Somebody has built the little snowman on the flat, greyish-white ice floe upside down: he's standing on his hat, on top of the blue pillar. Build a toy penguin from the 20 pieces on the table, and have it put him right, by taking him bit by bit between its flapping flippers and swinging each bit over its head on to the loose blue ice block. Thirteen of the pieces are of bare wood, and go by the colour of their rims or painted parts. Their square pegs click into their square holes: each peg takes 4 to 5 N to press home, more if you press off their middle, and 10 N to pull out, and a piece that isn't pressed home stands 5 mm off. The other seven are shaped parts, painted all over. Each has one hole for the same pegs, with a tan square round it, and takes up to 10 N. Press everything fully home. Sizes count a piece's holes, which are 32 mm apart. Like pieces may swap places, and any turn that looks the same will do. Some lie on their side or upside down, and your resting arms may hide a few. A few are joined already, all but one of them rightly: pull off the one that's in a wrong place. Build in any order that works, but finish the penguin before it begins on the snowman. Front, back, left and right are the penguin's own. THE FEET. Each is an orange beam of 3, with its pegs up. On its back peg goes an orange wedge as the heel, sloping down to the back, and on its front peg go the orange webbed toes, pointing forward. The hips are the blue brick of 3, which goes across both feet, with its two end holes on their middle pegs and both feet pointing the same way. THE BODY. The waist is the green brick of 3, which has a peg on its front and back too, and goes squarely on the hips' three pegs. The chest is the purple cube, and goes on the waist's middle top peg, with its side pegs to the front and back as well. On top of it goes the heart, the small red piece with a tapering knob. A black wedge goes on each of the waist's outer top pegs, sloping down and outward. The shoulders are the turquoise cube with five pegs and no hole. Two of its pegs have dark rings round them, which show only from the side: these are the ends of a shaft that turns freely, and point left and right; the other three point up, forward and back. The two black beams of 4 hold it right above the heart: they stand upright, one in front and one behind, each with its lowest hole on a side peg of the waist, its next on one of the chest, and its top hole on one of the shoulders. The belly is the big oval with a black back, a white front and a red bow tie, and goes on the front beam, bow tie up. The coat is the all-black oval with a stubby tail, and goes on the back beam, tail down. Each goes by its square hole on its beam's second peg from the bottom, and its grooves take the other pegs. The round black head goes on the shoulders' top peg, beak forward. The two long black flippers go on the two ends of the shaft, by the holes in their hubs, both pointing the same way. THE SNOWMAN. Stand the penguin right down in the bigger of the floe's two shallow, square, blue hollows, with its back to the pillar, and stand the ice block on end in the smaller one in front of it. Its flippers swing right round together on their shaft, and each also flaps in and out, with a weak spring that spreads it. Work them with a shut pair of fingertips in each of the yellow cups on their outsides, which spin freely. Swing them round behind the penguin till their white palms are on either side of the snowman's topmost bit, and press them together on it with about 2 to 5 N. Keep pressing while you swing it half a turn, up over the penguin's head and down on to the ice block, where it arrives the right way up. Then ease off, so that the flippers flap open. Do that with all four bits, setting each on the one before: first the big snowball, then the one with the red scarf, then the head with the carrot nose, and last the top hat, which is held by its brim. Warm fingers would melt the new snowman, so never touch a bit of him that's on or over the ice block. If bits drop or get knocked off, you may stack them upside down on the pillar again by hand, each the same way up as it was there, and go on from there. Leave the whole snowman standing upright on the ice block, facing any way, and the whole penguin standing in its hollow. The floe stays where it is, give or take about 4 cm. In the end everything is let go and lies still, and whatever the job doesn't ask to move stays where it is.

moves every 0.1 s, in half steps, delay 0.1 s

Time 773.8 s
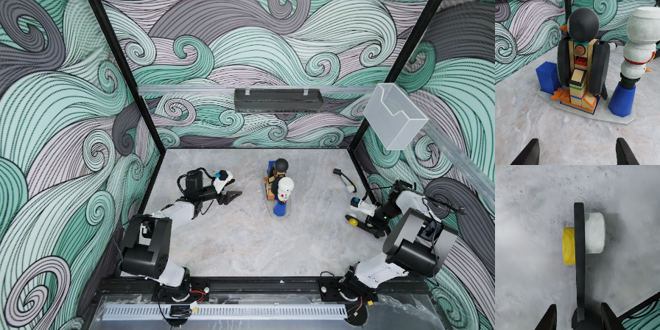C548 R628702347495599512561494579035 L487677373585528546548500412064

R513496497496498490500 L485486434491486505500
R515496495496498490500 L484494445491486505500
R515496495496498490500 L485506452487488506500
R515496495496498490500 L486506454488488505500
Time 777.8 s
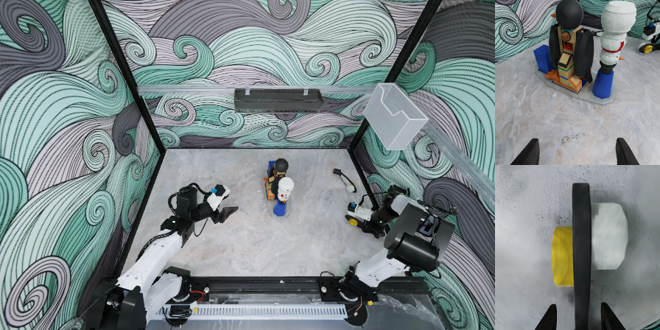C548 R630711347498599511560493579035 L483673353576537554558499419064

R501514504
R501508504
R501504504
R500502503
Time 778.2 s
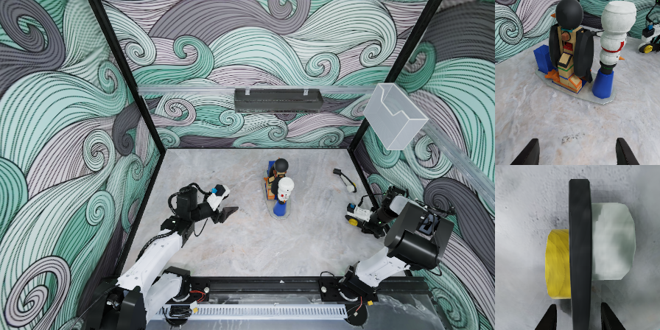C548 R630713347498599511560493579035 L483673353576537554558499419064

R498502501
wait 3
R497502500
R497502500
hold
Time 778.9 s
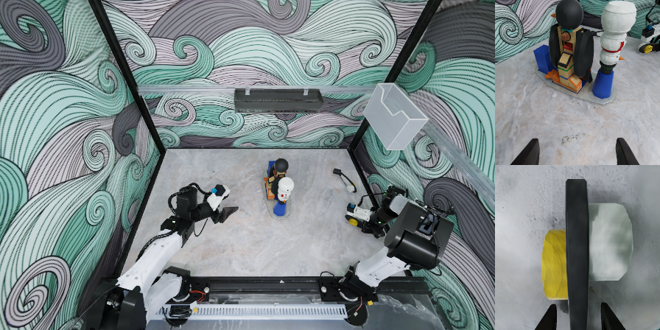C548 R630713347499599511560492580035 L483673353576537554558499419064

hold
hold
R497502500500500500466 L500500494504502502500
R498502501500500500466 L499500490505502503500
R500490500500500500487 L497500476512504511500
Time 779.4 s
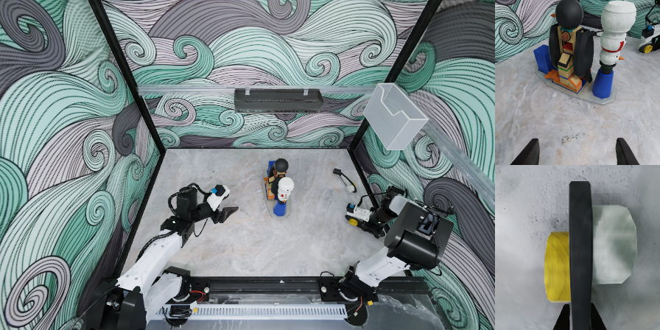C548 R630714348499599511560492580011 L483673353576536554558499419064

R500478500500500500494 L495500467519506518500
R496462498500500500494 L496502453525508526500
R492444499500500500494 L494506444529510533500
R477436501506496500494 L495512446530510538500
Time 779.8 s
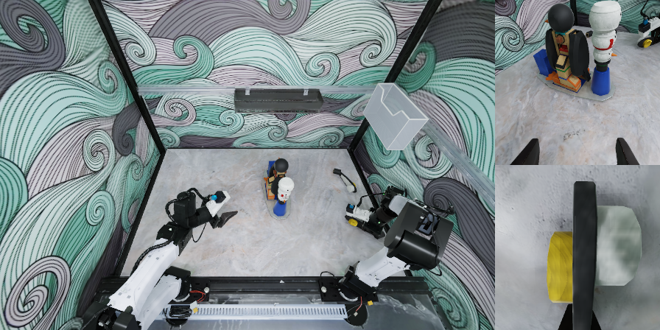C548 R629713347498600509559494580008 L482671347575536556556511418064

R460434500508494501494 L495516449531510542500
R435446492508494503494 L497522463527508540500
R417458487507492508494 L498522473524506537500
R409470481505494509494 L497520484522504534500
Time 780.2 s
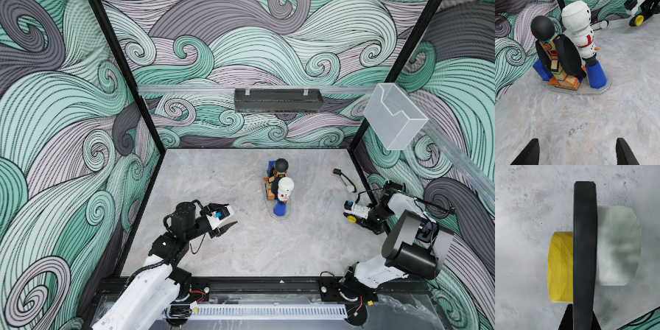C548 R624705347500599512554490583008 L483669339573537558547534419064

R405474479505494512494 L498518486523504533500
R406474480506494513494 L500512487525504532500
R405472482507496515494 L501508489525504529500
R433478487505500512494 L498506494518500521500
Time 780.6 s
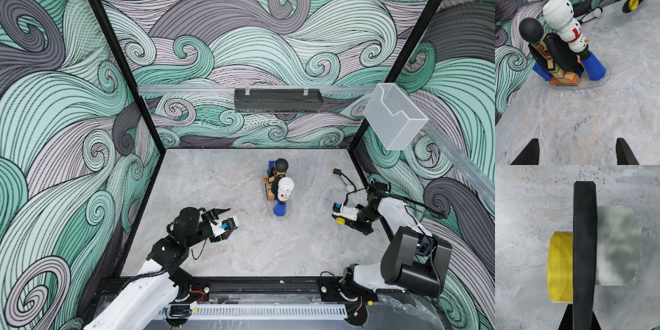C548 R609702345496599514547490587008 L484671335570540559538550422064

R431480488503500513494 L497506497518500521496
R426480488502498514494 L502504496522502523500
R408478482503494516494 L506504492525504526500
R432478485505500515494 L503502497520502520500
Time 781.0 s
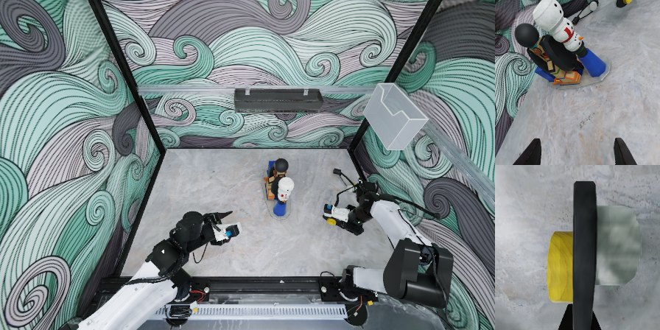C548 R598700343493599514543490590008 L485671333568541561531560426061

R433478484503502516494 L500502500520500520500
R426478485500500516494 L500502500521500521500
R409476484500494516494 L506500495525504523500
R432478485502500514494 L503500497520502517500
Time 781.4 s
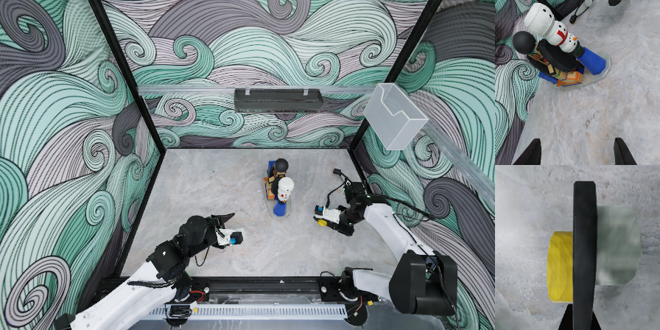C548 R587698341488598515538491592008 L487671331566541563523569432061

R434476488502502514494 L501500502521500519500
R427474489500500516494 L503498500523500520500
R409472486499496517494 L509494495527504522500
R432474492500500516494 L506494500521500519500
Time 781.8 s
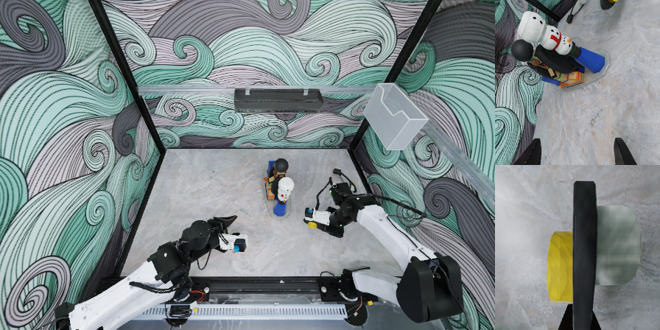C548 R578697339485598513534493594008 L488671330564541565515576437061

R432468498502502517494 L504496505523500517500
R425466499502500517494 L505494503524500519500
R405462497500494518494 L510494499528502520500
R428466502502500517494 L510492502522500516500
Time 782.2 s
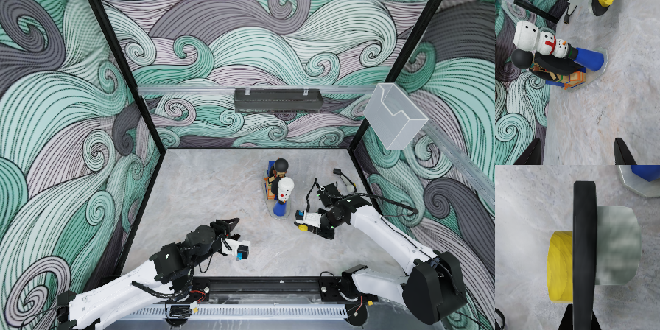C548 R568696336481598510529495596008 L489672328563541566506583444061

R430462505499502517494 L510490505524500516495
R423456503499502517494 L512486505527500516495
R410452503497498518494 L518484500530502516500
R420434506497502518494 L521484500531502518500
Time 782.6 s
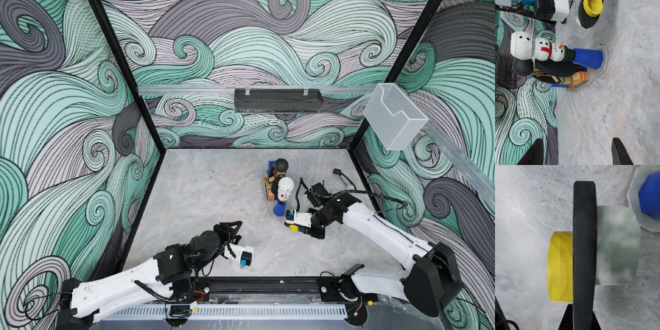C548 R555693334476597507523498597008 L491672326561540569494588454056

R435418511496510517494 L520486504531500518500
R444406514496512517494 L520484504531500518500
R447404512495512515494 L524482506531500518500
R450410506492514512494 L529482506533502517500
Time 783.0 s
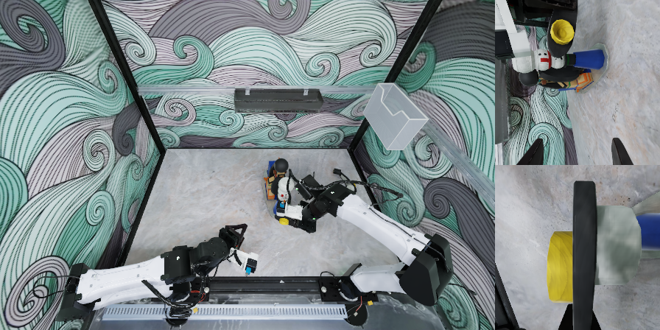C548 R545682337471595508525499597008 L495672324559538571482592466056

R450412503489514512494 L532480507533502517500
R441418506488516513494 L539478508534502515500
R436424508486518512494 L545476509534500515500
R430430508485518513494 L549474511533500514500
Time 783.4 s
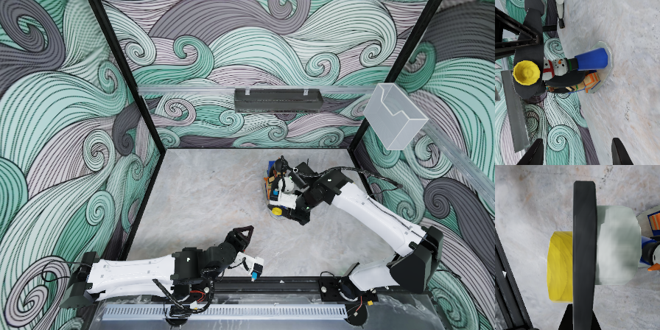C548 R538671340469595507529502596008 L499673324558535574472593478056

R452450502489516512494 L535470510525500507500
R447456503488518513494 L537464513523500502500
R439456503486518515494 L542456514523500499500
R423450511487518516494 L547462515521502500500
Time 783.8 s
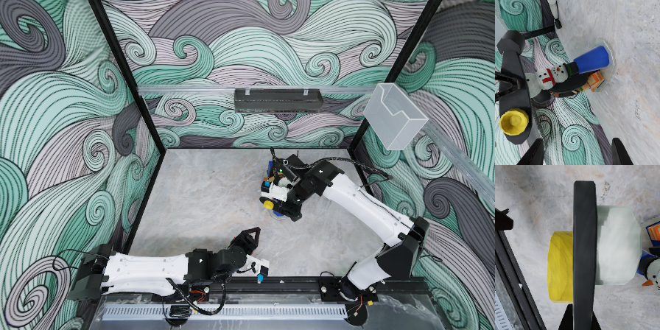C548 R529664342467594505536508593008 L505675325554533577459591490056

R421474510487518516494 L547464520519502497500
R432498504486518515494 L541462523515502493500
R439510503488516513494 L541462526512500492500
R451500508495512515494 L533462519509500489500
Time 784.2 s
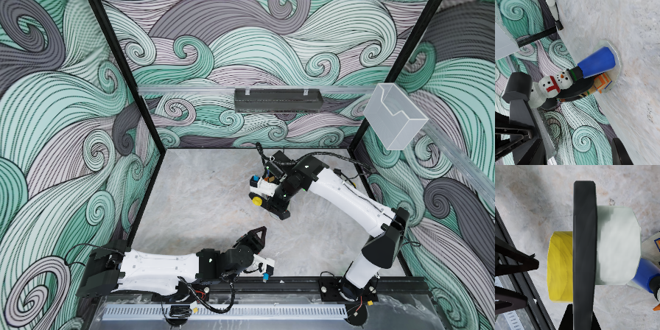C548 R519664343465594501542515589008 L510676327554531579454589497056

R458500510497508515494 L530466516506502489500
R463502509500506516494 L526470515505502490500
R464508505500504513494 L524474516503502492500
R466510506499504511494 L523474514503502492500
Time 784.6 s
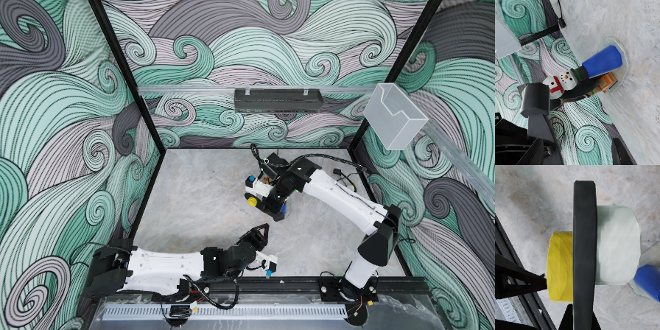C548 R515667343464593501545517588008 L512675329553529579454589498056

R467504508499504511494 L523472512502502490500
R471502509500504513494 L521472509502502490500
R474502507501502510494 L519472507503502492500
R474504504501502510494 L517474507503502492500
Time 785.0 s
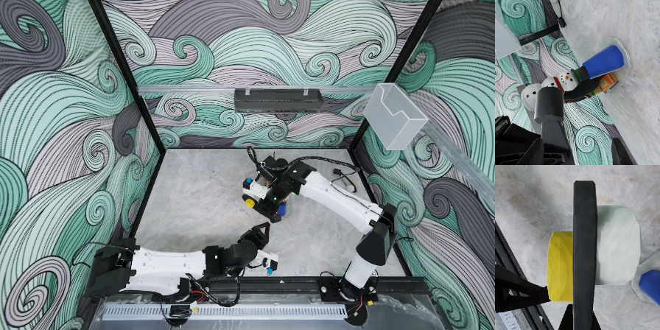C548 R512670343463593501546518587008 L512675330553529579455589498056

R474500504502500511494 L517474507503500492500
R478498506501502510494 L515476505503500492500
R481492506501502510494 L515476505503500492500
R482488507501502510494 L515476505503502492500
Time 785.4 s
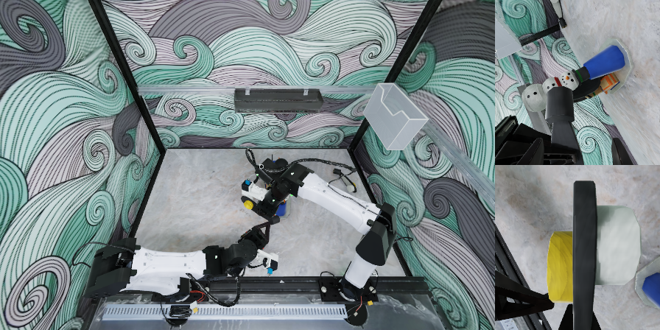C548 R511672343463593500546518587008 L513675331554528579455589499056

R484488506501502510494 L515476505502502493500
R484488506501500510494 L514478504502502493500
R484488506501500510494 L514478504502500493500
R484488506501500510494 L512478505502500493500
R484488506501500510494 L514478504502500493500
R483488504501500510494 L514478504502500493500
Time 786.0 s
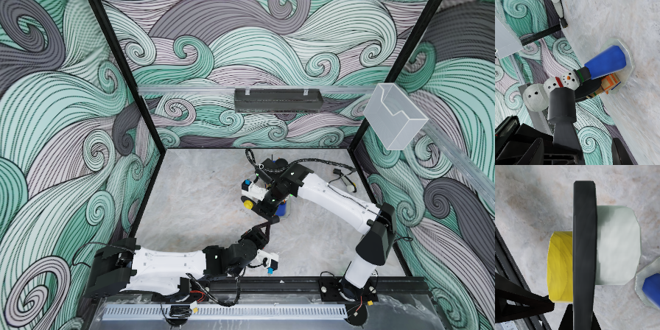C548 R511672343463593500546518587008 L513675331554528579455589499056

R485490505502500509494 L514478504502500493500
R490490504501502507494 L514478504502502493500
R493492504 L514478504502502493500
R496492501 L514478504502502493500
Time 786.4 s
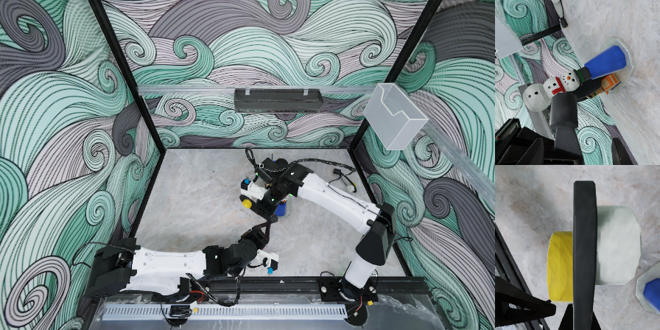C548 R510672344460592501546519587008 L513675331554528579455589499056

R496494501 L514478504502500493500
R496494501 L512478505502500493500
R496494501 L512480505502500493500
R496494501 L511484504502500493500
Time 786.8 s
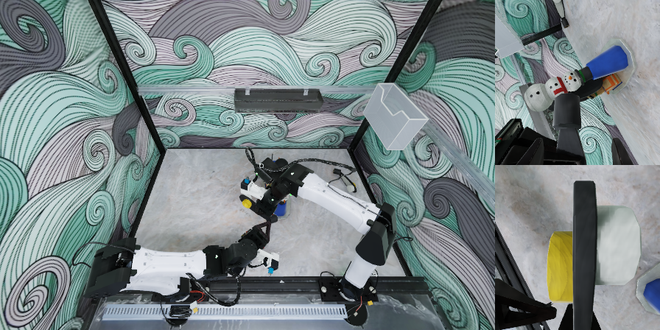C548 R509671344460592501546519587008 L513674331554528579456590499056

R496494501 L511484504
R497494500 L510484505
R498494501 L508484503
R498494501 L508486503
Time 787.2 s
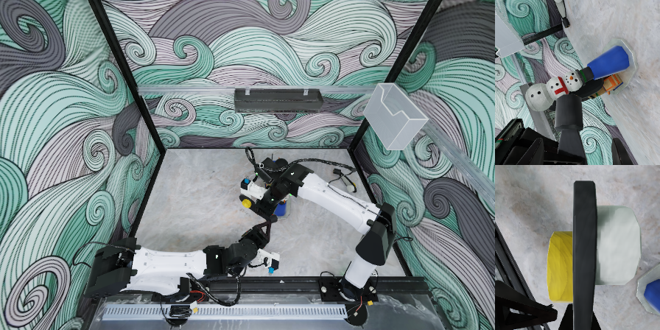C548 R509671344460591501546519587008 L514674331554527579457590499056

R498494501 L508486503
R498494501 L508486503
R498494501 L508486503
R498494501 L508486503
R498496501 L508486503
R498496501 L505490503
R500496500 L504494502
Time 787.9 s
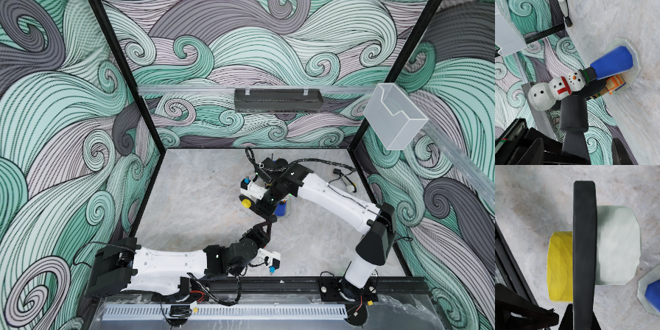C548 R509671344459591501546520587008 L514672331555526580458591499056

hold
hold
hold
L507500508
L509502513
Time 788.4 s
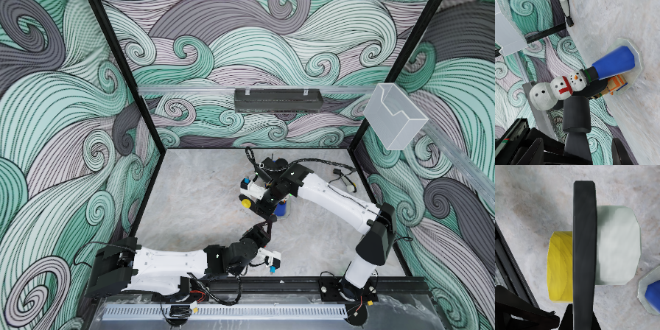C548 R509671344459591501546520587007 L515672331555525580458591500056

L513504518
L514502517
L515500514
L512498511
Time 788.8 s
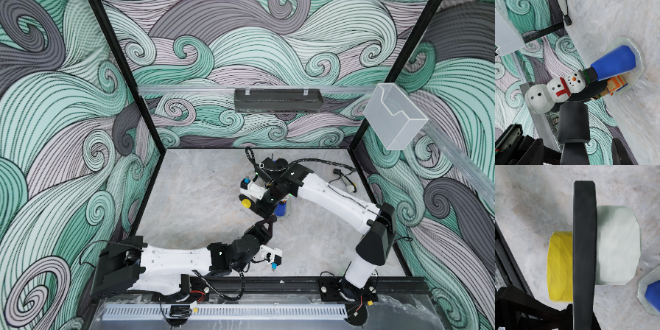C548 R509671344459591501546520587008 L516673334554526580458591499056

L512500511
L512500511499502498500
L513502512
L509500508
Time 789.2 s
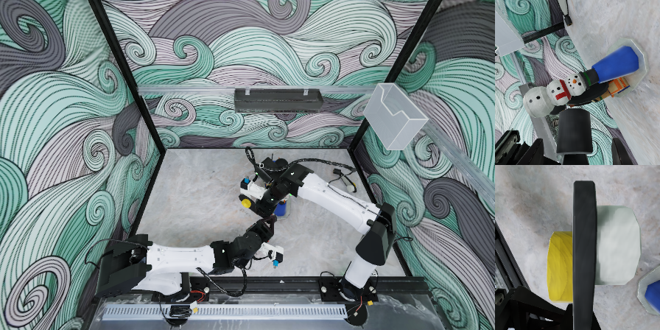C548 R509671344459591501546520587007 L517674336554526580458591499056

L505500503
hold
hold
hold
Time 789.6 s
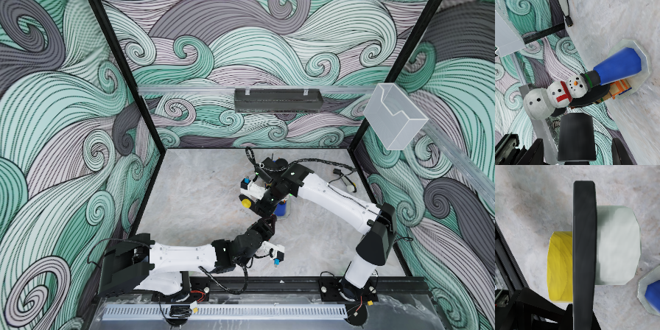C548 R509671344459591501546520587007 L518674337555526579458591499056

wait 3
L503502503
L507502508
L508502509
L511500509
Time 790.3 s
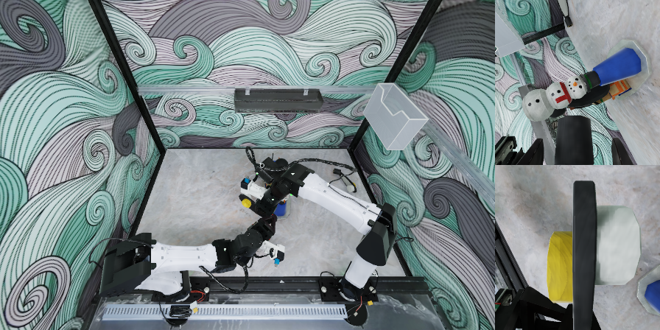C548 R509671344459591501546520587007 L519674338555526579458591499056

L512498511502502499500
L512498508
L510496505
L506494500
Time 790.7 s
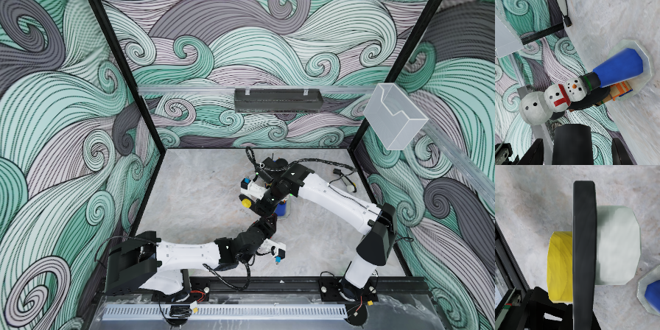C548 R509671344459591501546520587007 L520675339555527579458591499056

L503494500
L503496500
L503496500
L503496500
L501496502
L501496502
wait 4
L500498500500500500460
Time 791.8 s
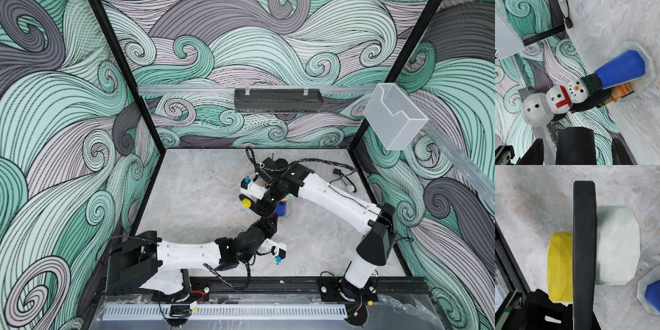C548 R509671344458591501546520587007 L521675339556526579458591499056

L500498500500500500460
L500500500500500500463
L500500500500500500472
L499500498500500500472
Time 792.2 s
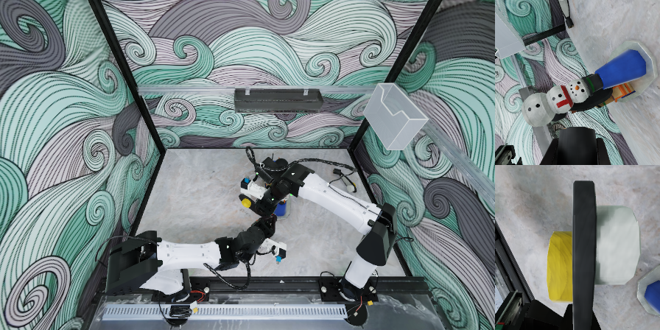C548 R509671344458591501546520587008 L521674340555526579458591499029

L499500498500500500472
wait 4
R500500500499500498519
R500500500499500498519
R500500500500500500514
hold
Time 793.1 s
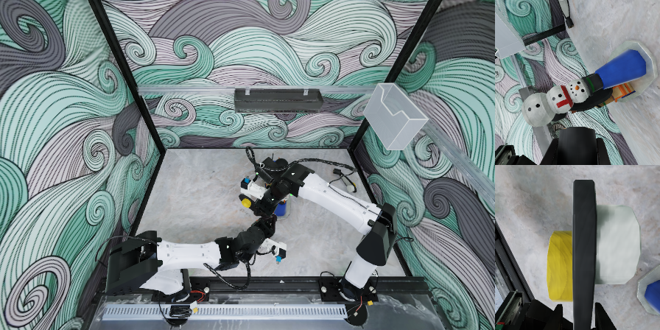C548 R509671344459591501546520587025 L521674340555526579458591499029

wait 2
R506490500
R510480499
R518460500
R527440498
R527434501
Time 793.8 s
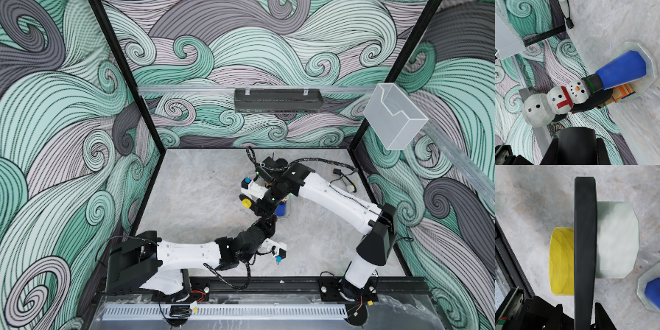C548 R510669343459591501547520586025 L521675340556526579458591500029

R526444496
R518466493
R512484492
R507490496
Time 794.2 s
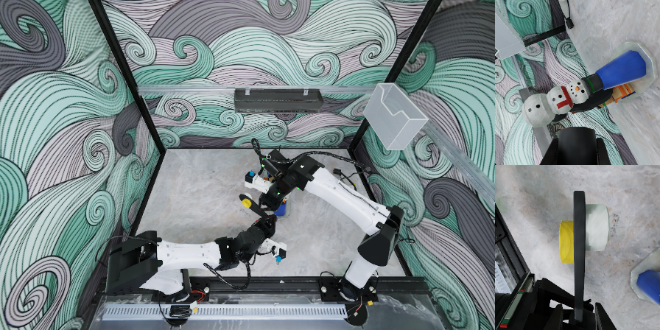C548 R513662344458591501547520586025 L521674340556526579458591500029

R504490499
R503488500
R501488502
R501488502
